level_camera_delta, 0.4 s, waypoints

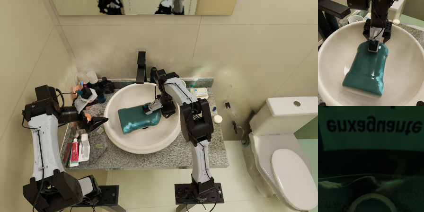R 41 859 526, -3 100 -1, -32 0 95, 63. L -221 652 401, 74 50 45, 52 -1 -85, 95. Camera 940, 1 84 55, 100 -1 0

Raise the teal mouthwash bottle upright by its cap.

R501497502504501502499 L501500499499501500500
